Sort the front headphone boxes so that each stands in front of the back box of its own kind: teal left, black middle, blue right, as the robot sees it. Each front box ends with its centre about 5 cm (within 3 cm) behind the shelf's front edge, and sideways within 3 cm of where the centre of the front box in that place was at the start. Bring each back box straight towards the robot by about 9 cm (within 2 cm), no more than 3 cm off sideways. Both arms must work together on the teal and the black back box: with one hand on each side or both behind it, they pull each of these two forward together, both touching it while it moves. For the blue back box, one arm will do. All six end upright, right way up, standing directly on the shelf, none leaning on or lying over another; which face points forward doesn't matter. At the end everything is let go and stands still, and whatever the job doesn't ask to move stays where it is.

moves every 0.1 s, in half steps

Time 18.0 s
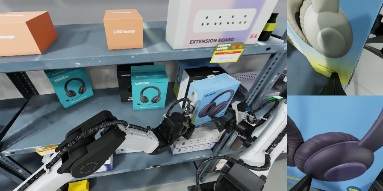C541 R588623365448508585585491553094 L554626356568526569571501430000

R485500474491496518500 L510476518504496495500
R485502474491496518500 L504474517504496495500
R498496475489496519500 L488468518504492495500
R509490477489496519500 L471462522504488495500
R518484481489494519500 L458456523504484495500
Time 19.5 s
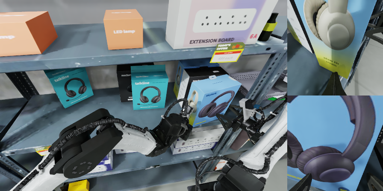C541 R592619364444506583583497556094 L549624355565526572574501433000

R503500491493504507500 L477456534506488494500
R496504493493502507500 L484480523503492498500
R494508494493502507500 L492502510
R495510496494502506500 L501512497
R496508498 L504512492
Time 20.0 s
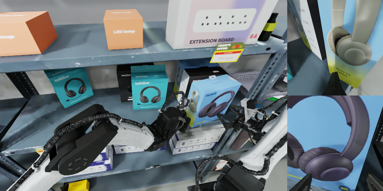C541 R592618363445506583583500556094 L546618360561523576578500437000

R499506498 L506512494
R500504500 L506512494
L502510496
L502510496
R504502502 L502510496
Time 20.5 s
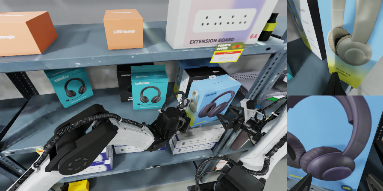C541 R591619363445506583583502555094 L546618360561523576578500437000

R504502502 L501510497
R503504501 L502510499
R503504501 L500510500
R503504501 L501510497
R501504502 L502510499
L501510497
L500510500
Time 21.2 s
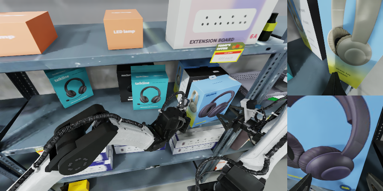C541 R592619363445507583584501555094 L546618360561523576578500437000

L500510500
L499510498
L499508498
L500508500
L500508500
L500508500
L500508500
R503498486500504500500 L494506494
R506496469499508498500 L491502489
R505494453499512498500 L483500482
R501486444499514496500 L479484480
R497480449501510494500 L482460476504500495500
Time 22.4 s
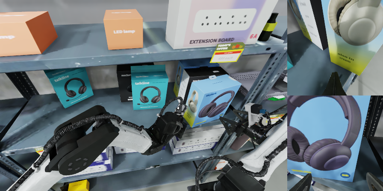C541 R594619357452508588588502548094 L542627357559530575578503437000

R495482453499508496500 L486430476507500488500
R493484461499506498500 L492402477510500483500
R492484467498504501500 L494386477513500479500
R497482478 L493386478513500479500
R506476484 L487398477513498479500
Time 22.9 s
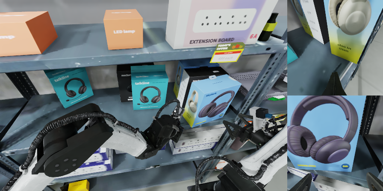C541 R595618351458510590590502543094 L538626352560532573577504436000

R517472496504498499500 L485408478511498481500
R518472502507496500500 L485412478510498483500
R506478501505496504500 L492414488510498483500
R499482498506496506500 L499414496512496482500
R492486496504496507500 L504418502511496481500
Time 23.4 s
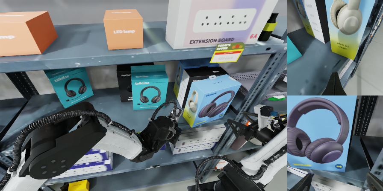C541 R599616351457511590590499543094 L535623349561531573576503435000

R492486496504496507500 L503424501510496483500
R496484498504498507500 L503428501509496484500
R496482498506498506500 L503428501509496484500
R496484498504498507500 L504432502509496484500
R497486499506498506500 L504450502507498488500
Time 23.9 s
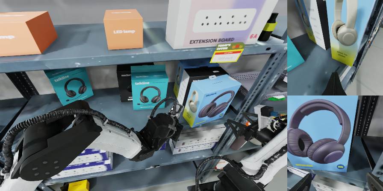C541 R599616351456511589590500544094 L536616349561526575577502436000

R498488501 L500480500503498493500
R497494499 L497506499
L497514499
L499514498
L502512499
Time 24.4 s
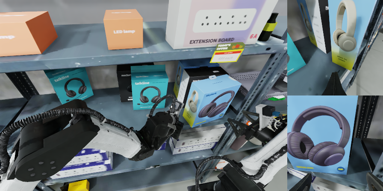C541 R599614351456508589590500544094 L536612349561522576578500437000

L502510499
L502510499
L500510500
L500510500
L500510500
L500510500
L500510500
L500510500
L500510500
L500510500
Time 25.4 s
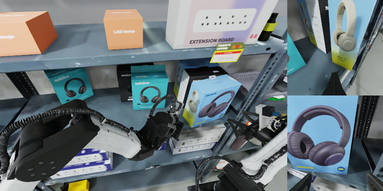C541 R598614351456507589590500544094 L536612349561522576578500437000

L500510500
L500508500
R472498490489498495500 L488506503498502504500
R443494480479498490500 L474502508
R408492468467494483500 L460500512496502505500
R394492460461490478500 L451488516496504505500
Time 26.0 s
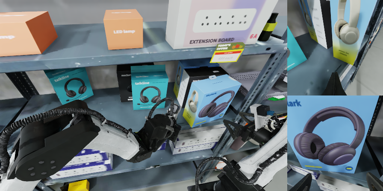C541 R590612347456516588589498545094 L532617349560527575578502437000

R386504459455486480500 L446464524
R384518453452486482500 L446444524501506497500
R386526449450486483500 L450436522503508493500
R391528446451486485500 L451442516502508496500
R395530445452486486500 L448450516503508498500
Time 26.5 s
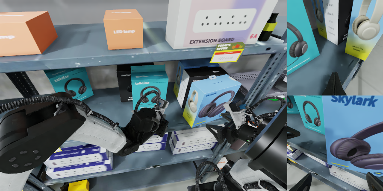C541 R567610340451540577582492556094 L521616353559530575578500438000

R396532442452486486500 L446452517503510498500
R401532446453488488500 L442452517505510497500
R409530450456490489500 L439450520505510497500
R424528462462496490500 L442448517507510496500
R437526475467502491500 L448446516508510494500
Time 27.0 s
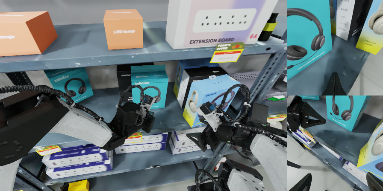C541 R545611332442556559569495572094 L507617357559534573578499437000

R449522493473510492500 L451446516510510493500
R456514513483516492500 L452446515510510493500
R461500543496526493500 L449444517512510492500
R463486566506532494500 L449442517513510494500
R467478587515540497500 L452442518514510493500
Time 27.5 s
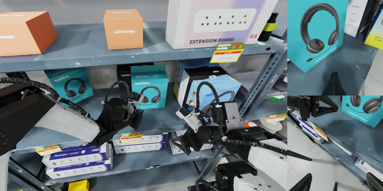C541 R530616329441566547566506575094 L495617361559536572578499437000

R470472599520546501500 L456442517514510493500
R474462612528550505500 L461446517514510493500
R476454618533552509500 L463446517514510493500
R477448624538550510500 L465446516514510493500
R478442625542548513500 L468446517514510493500
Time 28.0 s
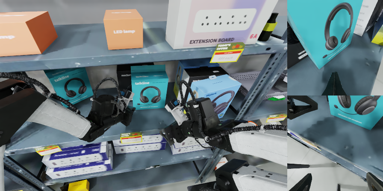C541 R523620339451568555578506562094 L487617365559536572578498437000

R479434630546546515500 L471448517514510493500
R477422634550542517500 L473448518516510492500
R476418632551536519500 L478452517516510494500
R476414629554530519500 L480454516516508494500
R481412604548524518500 L489458509514508496500
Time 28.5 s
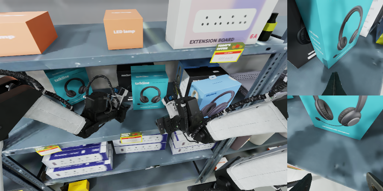C541 R521624354462563568588502548094 L481616369560535572577497437000

R486414579542518515500 L498458504514508496500
R491414562538514513500 L504458502514508496500
R492424553531512510500 L504460502514508496500
R495434547526512507500 L502460503514508496500
R495438542525512505500 L501460502514506496500
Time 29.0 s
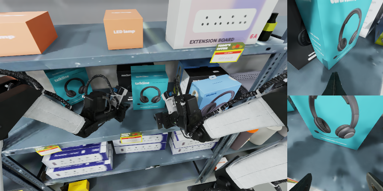C541 R519620359462555574589502545094 L480615369562534571576498435000

R497446536522510504500 L499464503512504497500
R498464523515506504500 L498470501508504497500
R499482510508504502500 L500478500506502498500
R498490504 L499488498
R498494501
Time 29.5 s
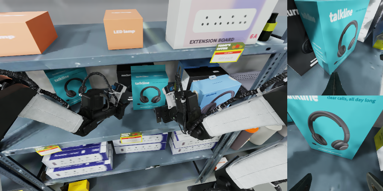C541 R519614364465547581592500540094 L480610370564528572575500434000

L499506498
L500504500
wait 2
R497498502501506502500 L489504502
R496496508504512502500 L478506503
R496494512507516503500 L472508509
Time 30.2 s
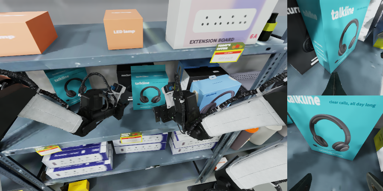C541 R518613364465546582592500539094 L479611369564529572575500434000

R501496516508520502500 L472506512
R506502520508522502500 L483504518
R506504520508520502500 L491506523502502499500
R505504525509518503500 L498510530502502496500
R505502528509516503500 L502514542504502495500
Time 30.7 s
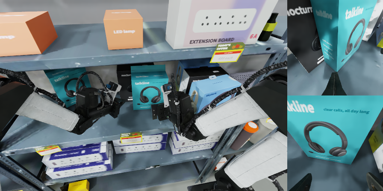C541 R517612367474540588596499529094 L475610373563527572575500434000

R504504531509510503500 L507524546504502495500
R505506533511506502500 L509538545
R508510533511500502500 L510542539501504497500
R509512535510494501500 L511540538
R508512538510488501500 L512538535502504496500
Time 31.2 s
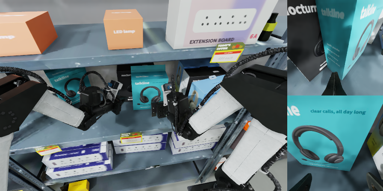C541 R519614373476535591597501525094 L476613380565524572575500433000

R502512535510480501500 L511538531
R496514529510472501500 L509536528
R495516525509470499500 L508536526501502497500
R492514520509468499500 L507536524
R488514518509466499500 L506538523499502498500
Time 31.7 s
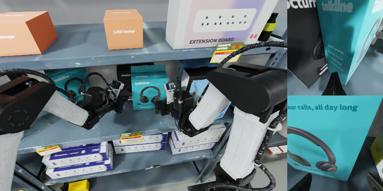C541 R521616380467530589594502534094 L477615383566521572574500432000

R487518513512464499500 L507538522499504498500
R487522509509464499500 L507538522
R483526504510462501500 L507538522
R482522502512462499500 L506540520499502498500
R478520500512466499500 L510540518
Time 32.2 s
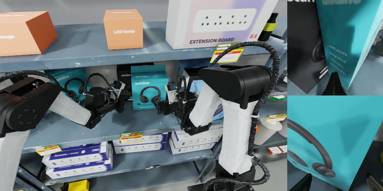C541 R520620384453525584588503548094 L479616386567520571573501431000

R477516494509472499500 L513538515
R468510488506478498500 L523536513
R464510486505484497500 L534532511
R462514480502488496500 L540532502
R458520473499490496500 L548538489493500500500
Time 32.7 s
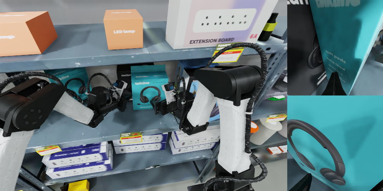C541 R515619384446521582584502554094 L482616387568518571572502431000

R474524479498494494500 L537542490493498500500
R478522478497492495500 L529542493493500500500
R480522477498490497500 L529542493493502500500
R480522477498488497500 L528542491492504498500
R481522479498488497500 L528542491492504498500
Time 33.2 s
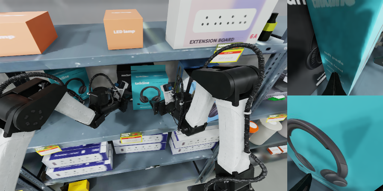C541 R515619384449521583585500552094 L482616387566518573573502432000

R480522477496486498500 L528542491492504498500
R481522479495488496500 L528540491491504501500
R483522478495488496500 L525538488489506502500
R483520478495488496500 L524536486488506503500
R483520478493488497500 L524536486488508503500
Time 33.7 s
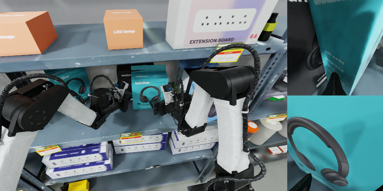C541 R515619384449519584585499552094 L482616388565516574575502434000

R484520480492488498500 L523536484488508503500
R481520479492488498500 L529514483488508503500
R477520477492488498500 L533494480488508503500
R469518468492488498500 L523492470488508503500
R460516459492488498500 L515492458488508503500
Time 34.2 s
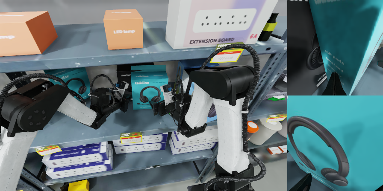C541 R514619384449519584586498552094 L482617388564517575576502435000

R437516439492484498500 L489496433489510502500
R418514425493482500500 L467496411491512501500
R399516414493480500500 L447494403494512499500
R390516412492478503500 L439490406498514497500
R388518416493480504500 L437486410501518497500
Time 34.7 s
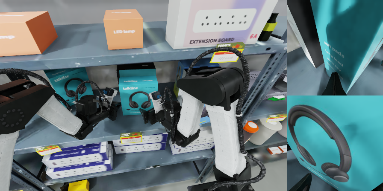C541 R502621373446521582583496555094 L469620377559524577579500439000

R390520419493482504500 L440480410504522495500
R391518424493484504500 L438476411507524496500
R390512429492486506500 L438472414508524494500
R388508438492488506500 L437472417509526496500
R388504445492492506500 L438472421512526497500
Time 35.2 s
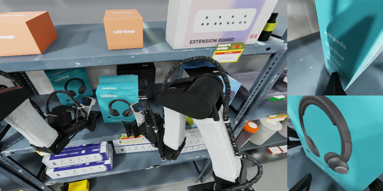C541 R482623357438521576577496564094 L447623364556527578582497442000

R389502449492494503500 L439472423514528496500
R389502454494496502500 L439472423514528496500
R391502456494498502500 L438470421515530497500
R390500458494498502500 L438470421515530497500
R391500460494500502500 L440468422515530497500
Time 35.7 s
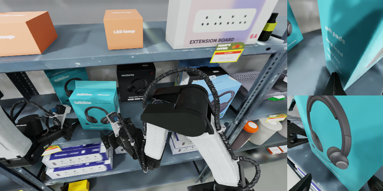C541 R457624343433521571572497570094 L422624353554526580583496445000

R393500463494500502500 L440466422515532497500
R398500467 L446470423512534497500
R405500470496504501500 L452478421509534496500
R422500480496506501500 L470488426506534494500
R434498489497508499500 L481492433503534491500
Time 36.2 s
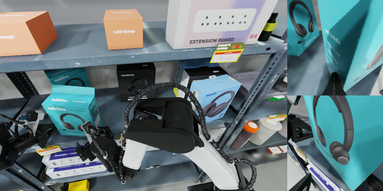C541 R437625332429522567568497573094 L402622344554524581583502444000

R455496501498508501500 L502490446503532491500
R468496507498508501500 L515486451502530489500
R484492516497508502500 L530484458503526486500
R492490520497508502500 L531482464502524484500
R509480528497506502500 L515478466500516483500
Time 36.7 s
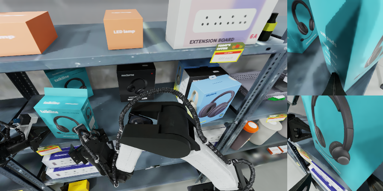C541 R433626330430522568569497573094 L398623342557525579580504441000

R525468534497506502500 L498476468500510483500
R541458543497506502500 L483474468500504483500
R555446550497508502500 L473472475502498484500
R545444552499512506500 L478478478499498488500
R536452558501516504500 L487484485499500491500
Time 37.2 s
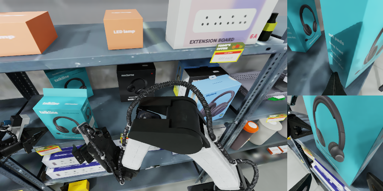C541 R436623329426523563564499577094 L395621339558521579581502441000

R529468550501518502500 L496486483499502491500
R532474544501518502500 L498486479497500492500
R542470537501520502500 L490482463497498492500
R548464533501520502500 L485478450497496492500
R551454529502520503500 L484480441496496491500
